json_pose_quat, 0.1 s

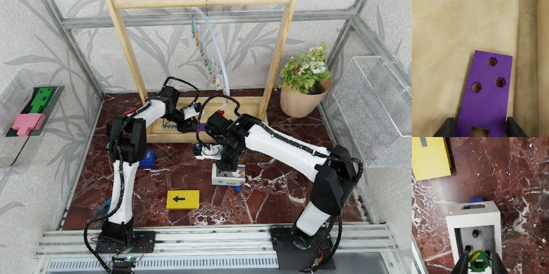R 219 -44 148, 4 17 -98, 98 -17 1, 21. L 488 64 34, 8 -68 -73, -99 -14 1, 49. Camera -145 2 867, 56 1 -83, -2 -100 -3
{"right": {"position": [0.219, -0.044, 0.148], "rotation": [0.052, -0.763, -0.640, -0.071], "gripper": 0.021}, "left": {"position": [0.488, 0.064, 0.034], "rotation": [0.245, 0.703, -0.610, 0.272], "gripper": 0.049}}

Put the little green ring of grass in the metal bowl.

{"right": {"position": [0.220, -0.085, 0.160], "rotation": [0.046, -0.813, -0.575, -0.082], "gripper": 0.017}, "left": {"position": [0.503, 0.066, 0.035], "rotation": [0.224, 0.738, -0.564, 0.296], "gripper": 0.008}}
